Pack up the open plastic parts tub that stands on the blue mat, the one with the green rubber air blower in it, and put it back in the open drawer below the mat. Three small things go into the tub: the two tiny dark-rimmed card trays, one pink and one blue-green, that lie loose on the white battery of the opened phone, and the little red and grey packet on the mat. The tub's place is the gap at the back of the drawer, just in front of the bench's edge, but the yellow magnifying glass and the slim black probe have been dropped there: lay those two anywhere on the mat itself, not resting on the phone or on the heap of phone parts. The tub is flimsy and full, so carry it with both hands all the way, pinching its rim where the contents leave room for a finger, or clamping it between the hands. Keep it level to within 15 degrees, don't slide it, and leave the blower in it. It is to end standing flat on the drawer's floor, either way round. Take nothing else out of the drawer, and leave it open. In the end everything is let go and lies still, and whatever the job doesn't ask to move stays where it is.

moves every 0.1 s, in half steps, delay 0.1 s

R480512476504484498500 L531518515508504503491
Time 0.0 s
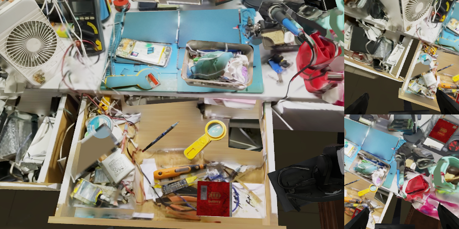C568 R559599352482587545594501535092 L393600298487587547595499530092

R462526454510470497500 L561536530518508506491
R447540443513456495491 L582556542518510504487
R439544442513448495491 L582562544516508502491
R435554445507446495491 L574572549512504499487
R433562449505444494495 L571580551510502499491
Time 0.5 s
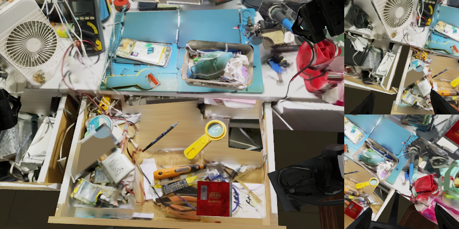C568 R549611341474587541581496558081 L410615310491581558598498518069

R433560449504444496493 L568584549506502499488
R433558447504444496495 L564586548502502500492
R433558447504444496493 L563586552504502500488
R433560447504446496495 L569590555506504503491
R435564449504446496493 L573586553508504503487
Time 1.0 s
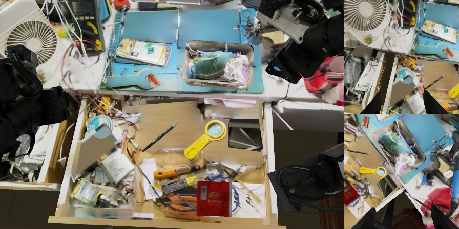C568 R537625332466589532558493581071 L425632321495578562599497511052

R436568452502446496495 L573580555508506503491
R440574456499448494495 L570574565504504502493
R440580460497448494500 L567570571502502504500
R441584464497446494500 L566558585500500504500
R445584462498444496500 L565540599502500502500
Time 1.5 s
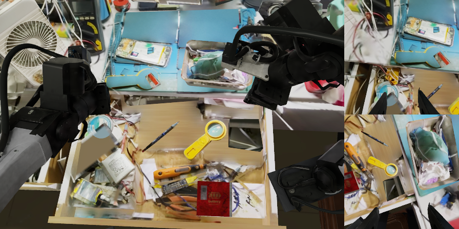C568 R525641325463591519529492595065 L440652334498578562600499504041

R447582465498444498500 L569516617506500499500
R447582465498442498500 L570510623508500499500
R447584465498442498500 L574512624508502499500
R447582465498440498500 L574518622506502499500
R449582463498440498500 L571518617506502499500
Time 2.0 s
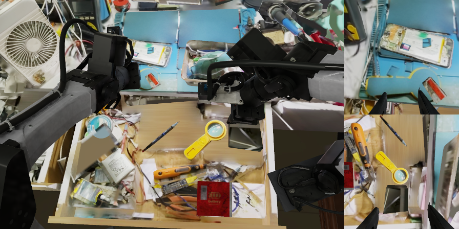C568 R515660320462592505495493600065 L454661356499579561600500502041

R449582463498440500500 L567518613
R449584463498440500500 L555512600504500500500
R451584463498440500500 L543504593
R452584461498440498500 L528492563506500499500
R449580463498440500500 L516484538508500499500
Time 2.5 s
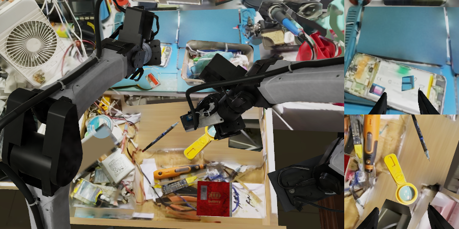C568 R506679315467594491461495592065 L464667374500580561600500500041

R446574473500442502500 L508484517506500499500
R437564486501442506500 L509484515506500499500
R444560499501458510500 L509484515
R453560507501472510500 L509486515
R469534507499484510500 L509486515
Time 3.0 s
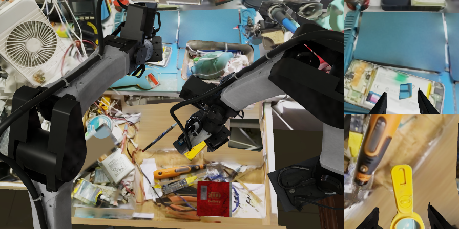C568 R499697312475595481436498577065 L464667375500579561600500500041

R476510504499490508500 L509486515
R476492504501492510500 L509486515
R473492505501494510500 L509486515
R475492506499496510500 L509486513
R476492504499496510500 L505492509
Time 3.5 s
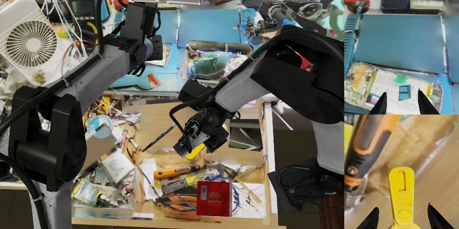C568 R499699312475595481435498576065 L464665376501578562600499500041

R476492504499496510500 L504498504
R476492504499496510500 L504500502
R478492504499496508500 L504500502
R478492504499496508500 L504500502
R478492504499496508500 L504500502
R478492504499496508500 L504500502
R478492504499496508500 L502500504
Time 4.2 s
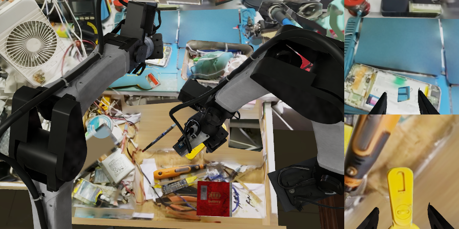C568 R498698312474595481435497576065 L465665376501578562600499500041

R484494502499496506500
R490498499
R496500498
hold
hold
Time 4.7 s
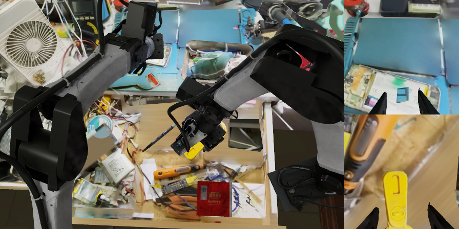C568 R496698312472594480434496575065 L465665376501578563600499500041

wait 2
R498506498 L500506498
R502510496498500500500 L500512498498500502500
R505512494496500498500 L500516496
R507512493494500495500 L499522494494500503500
R507512493 L499522492494500501500
R505510494 L501518492
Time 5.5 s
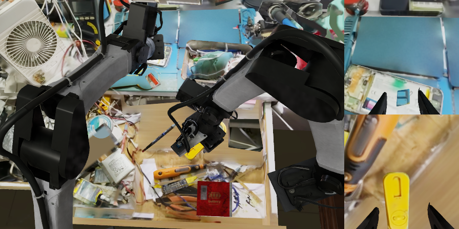C568 R497700312473594479434498575065 L465667377500578562600500501041

R507510495496500496500 L499518492494500501500
R507512495496500496500 L499522490494500501500
R505512494 L499522490494500501500
R504506496 L499522490494500503500
R502504496 L499526490492500503500
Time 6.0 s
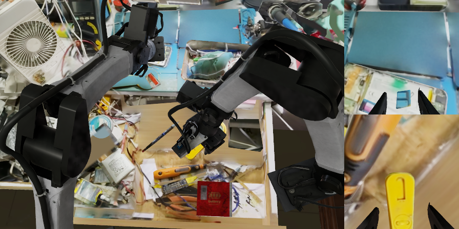C568 R498702311475594477434500575065 L465669377499579561600500501041

L499530488492500503500
L497534486490500503500
L498542482490502503500
L496546480488502503500
R500500500 L500500500500500500500
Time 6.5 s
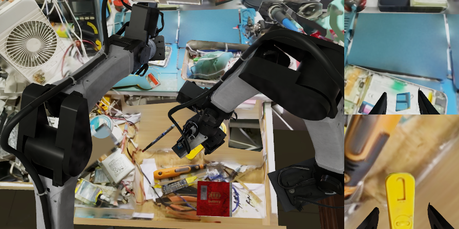C568 R498702311475594477434500575065 L465669377499579562600500501041

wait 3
R500500500500500500460 L500502498500500500460
R500500500500500500460 L500502498500500500460
R500500500500500500460 L500504498498500500482
R500500500500500500460 L498504498498500500482
R500500500500500500460 L500504498498500500482
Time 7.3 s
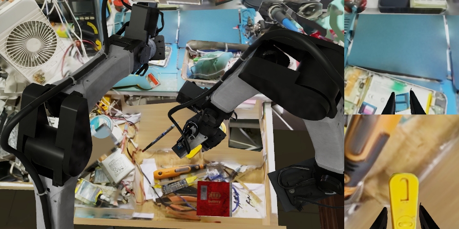C568 R498702311475594477434500575041 L465669378499578562600500501018

R500500500500500500460 L500502496
R489454509505512507490 L500482498508508499490
R476408518513522511490 L502464498518514498490
R469366525517534516490 L499460488522520500490
R471346529521544516490 L498446480524524502490
R483354526517550512490 L498442480526528503490
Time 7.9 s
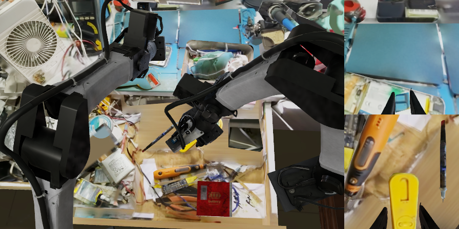C568 R492685313465593486442490581041 L466667379504570572600499495018

R487358527517554510490 L500446478526532503490
R483354534517556512490 L498458476526532505490
R474344542521558516490 L496466476523532506490
R475344550523560516490 L494468475523532506490
R483350553523560516490 L496464476523532506490
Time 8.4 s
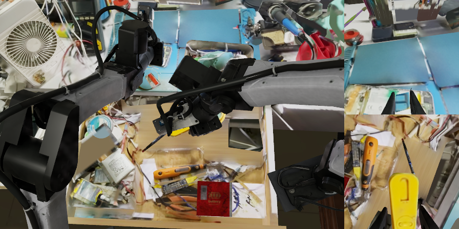C568 R490659316460592504467481593041 L468662378517554583598502479018

R501372570520560520490 L501460472522534506490
R514388584522558524490 L507458473520534506490
R534412602519556528490 L511458471511538511490
R548428621519554532490 L515458469503540514490
R559440632519552534490 L521454466498542516490
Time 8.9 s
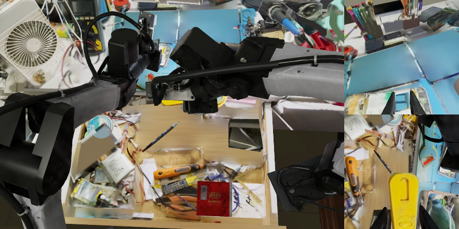C568 R490641330451583527501470595041 L470660375530548582592509461018

R574462624515548530490 L527446469500542516490
R575486616510544525490 L533432473505542515490
R571498614506542525490 L536420477507544513490
R569498611503540526490 L540416478509544511490
R567504611501540526490 L546418478509544511490
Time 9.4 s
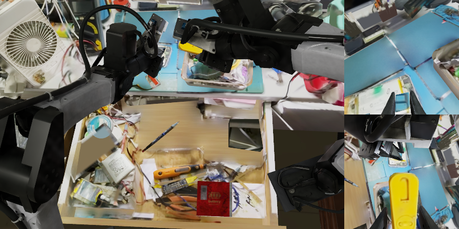C568 R504636360448567553539464585041 L475658369543560568578514439018

R568506607501540526490 L545442476503544510490
R566502605503538528490 L547460476501544512490
R552502602503538530490 L555468475501544512490
R539506596503540530490 L559478476499544512490
R508520585496530524490 L563488476497546514490
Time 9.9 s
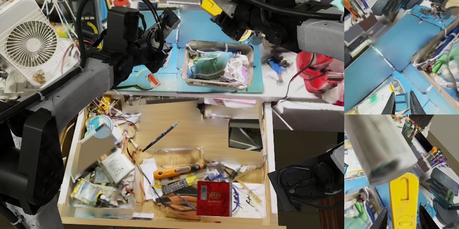C568 R513637381451555567562468572041 L482653366550566556563518424018

R490520583490522519490 L562496478495544514490
R465514587492518517490 L562498482497544514490
R449504587496518518490 L560498484497544512490
R447508573494516516490 L554506487499538508490
R450516557491514511490 L547514489502532504490
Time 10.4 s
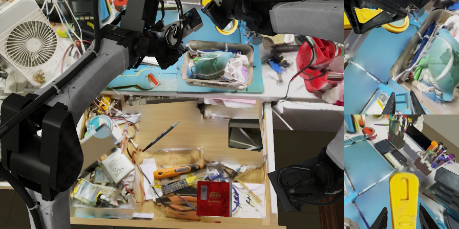C568 R505647396451558565569480569041 L492654365553575540542519411018

R462520538482510500490 L537528488500522502490
R473524526473506489490 L531536489498516500490
R482522516471502485490 L521526488498510498490
R485518515474500483490 L515510491498508496490
R487520511472498483490 L509500491498508496490
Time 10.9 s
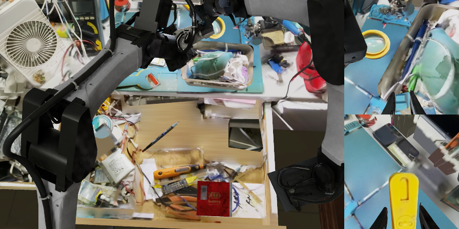C568 R499658398458577549568491573041 L497659365554575537535520409018

R485524509472496481490 L509502489498506496490
R483526506472494481490 L509500489498506496490
R481528506472492481490 L507502487496506498490
R483512508485494490490 L507504487496506498490
R487496513 L507502487496506498490
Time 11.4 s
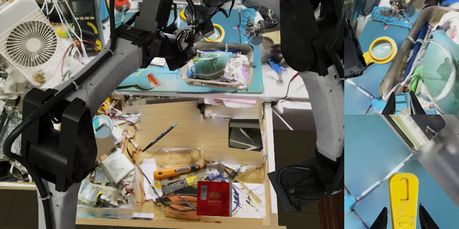C568 R497668397470592525565501576041 L497659365554575538535521409018

R495482510 L507502487496506498490
R497478510 L507504487496506498490
R497482508 L507502487496506498490
R499484506 L507504487496506498490
R499484506 L507504487496506498490
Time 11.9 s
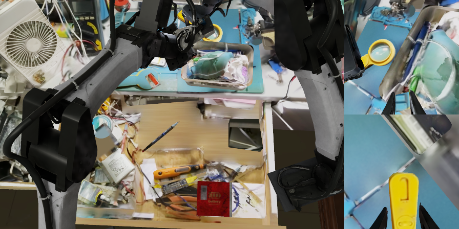C568 R497667398469592525565501576041 L497659365554575538535521409018

R499484506 L507504487496506498490
R499486506 L507504487496506498490
R499484506 L507504487496506498490
R499484506 L507504487496506498490
R499486506 L505504488496506498490
R499484506 L503504490
R499484506 L501504494
R499486506 L498504496
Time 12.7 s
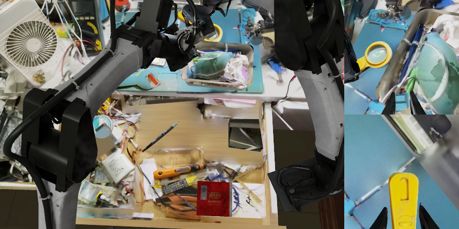C568 R497667398469592525565501576041 L498659364556574536533519408018

R499484506 L498504496
R499484506 L498504498
R499484506 L496504498
R499484506 L496504498
R499484506 L498504498
R499486506 L496504498
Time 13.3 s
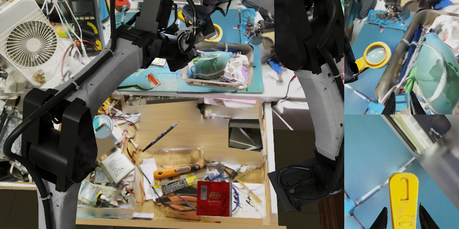C568 R497667398469592525565501576041 L498659364557574535533519407018

R502490504 L496504498
R502492502 L496504498
R502494502 L496504498
R502494502 L496504498
R502502500 L496504498
R502510500498500498490 L496504498
R504520498 L498504498
R504528496496500496490 L496504498
R504526496496500496514 L496504498500500502514
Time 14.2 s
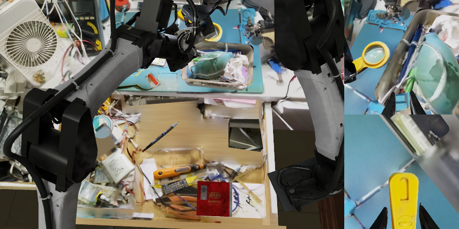C568 R496667398469592525564501577041 L498659364557574535533519407018

R504524496496500496514 L498504498500500502511
R504518498498500498513 L496504498498498502509
R504516498 L498504498
R504516498
R504516498
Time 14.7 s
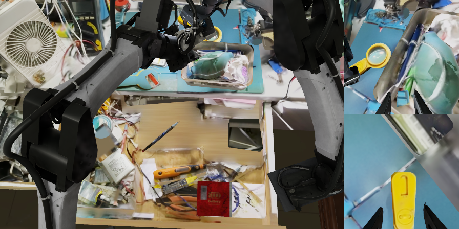C568 R497668398469592524564501577053 L498659363557575535532519407029

R508482501505512507493 L490460497500486498500
R514448503513522515493 L484420494503472494500
R529428489514532519488 L469408489501460494500
R540406484518540524492 L459394490501452492500
R556404461518542520493 L435416488501450492500
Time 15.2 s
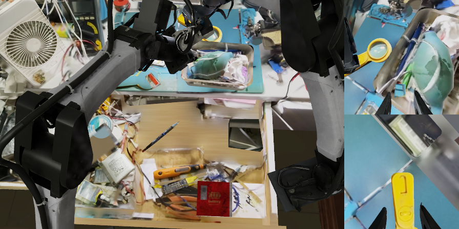C568 R497661397463586535570501571040 L495653361552576539544515412029

R570418439515542514500 L413452481497448494500
R584432420513542509495 L396482478494446495505
R588432418515542508500 L381490482494444495505
R582440422515540508495 L374488490494444495505
R572450427517538508500 L376482492497444494500
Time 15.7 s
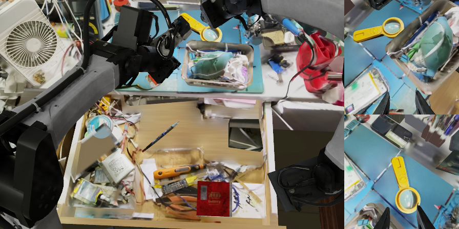C568 R510644383465578552583501555033 L479654354541579546568508427034

R557470429516516500500 L387488505498446496500
R551484431513494489500 L394500516496448496500
R540494436514478481500 L404518539492450497500
R531498435516466477500 L410534557488450499500
R525508434516460475500 L424538579486452501500
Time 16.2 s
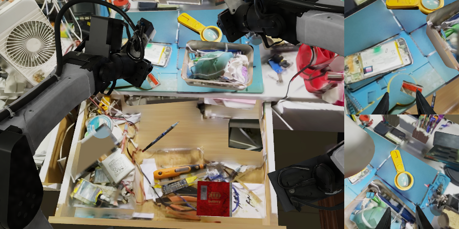C568 R518637370465572560581492557031 L462658356528582550586502449035

R519512433516456475500 L433536592488454501500
R515516433516454475500 L452516596498464502500
R513514433516454477500 L467502593506476501500
R513514433516454477500 L476492564506484501500
R511516433516452477500 L476490536506488501500
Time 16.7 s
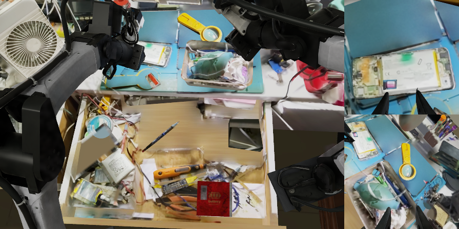C568 R520636358458570557558473577031 L456667370521586547593498463035

R511520431514452475500 L476484522506490503500
R513524431514452475500 L476482520506490503500
R514534439512456477500 L476482520506492503500
R516542443510458479500 L478482520506492503500
R519570452498464478500 L478484520506492503500
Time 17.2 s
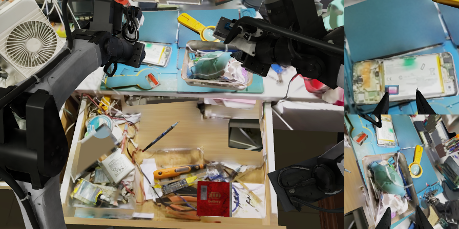C568 R521637349452571552534460585031 L456667371520586547593498463035

R522592458492468477500 L476484520506492503500
R519576470490480483500 L476486518506492503500
R516556479491488489500 L476486518506492503500
R511532487494496495500 L476486518506492503500
R511528487494498495500 L476486518506492503500
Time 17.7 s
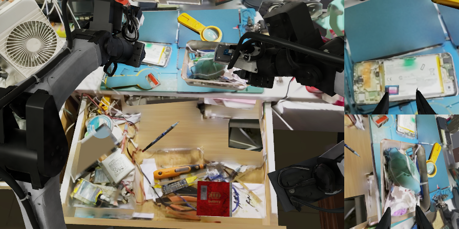C568 R522645344451575544517459590031 L456667371520586547593498463035

R513528489494500495500 L476486518506492503500
R513528489494502495500 L480486516506492503500
R513528489494502497500 L489488513504494500500
R513528489494502497500 L497492508
R513528489494502497500 L499494506
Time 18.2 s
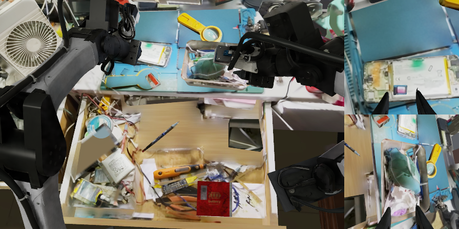C568 R522645344451575544516459590031 L454666372518585549594500466035

R513528489494502497500 L500496504
R513528489494502497500 L500498504
R513528489494502497500 L500496504
R509520493 L500498504
R504508496 L500496504
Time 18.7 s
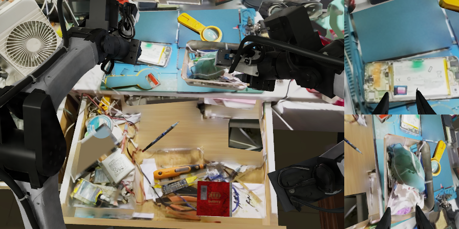C568 R523648343452577542516461591031 L454666372518585549594500466035

L500498504
L500498504
L500498504
L500496504
L500496504
L500498504
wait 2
L496504504
L493510505
L493512505500498500500
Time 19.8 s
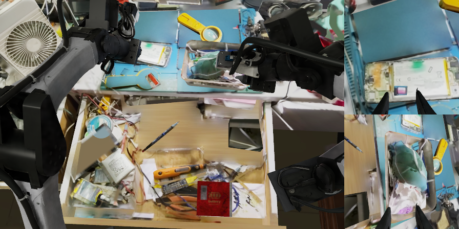C568 R524649343452577542516461591031 L453666373518585550594500467035

L494518501496498502500
L496520500
L498516500
L498516496496500502500
L498518496
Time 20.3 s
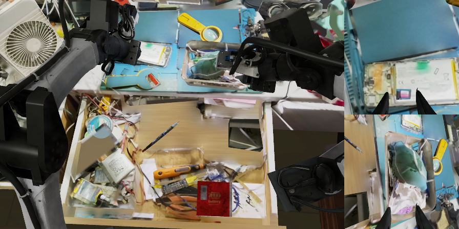C568 R524649343452577542516461590031 L453668373517586549595500467035

L498520496
L498520496496500502500
L499526494494500501500
L499528492494500501500
L500500500500500500500
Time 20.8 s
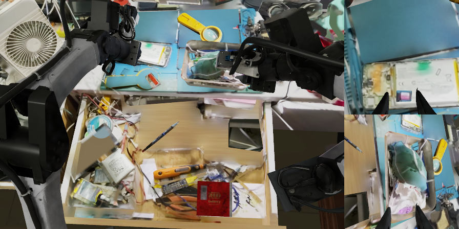C568 R524649343452577542516461590031 L453669374517586549595500468035

hold
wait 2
L500502500500500500464
L500502500500500500464
L500502498500500500479
L500502498500500500479
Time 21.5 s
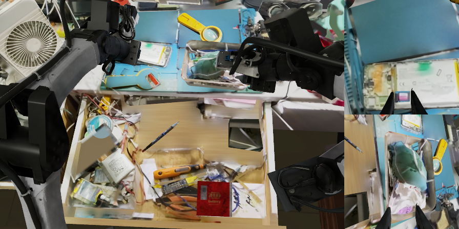C568 R524649343452577542516461590031 L453669374517586549595500468021

L502502498500500500479
L504474498510510497490
L506446499524520496490
L508440485529530495490
L511428475531538495490
L523422472535544493490
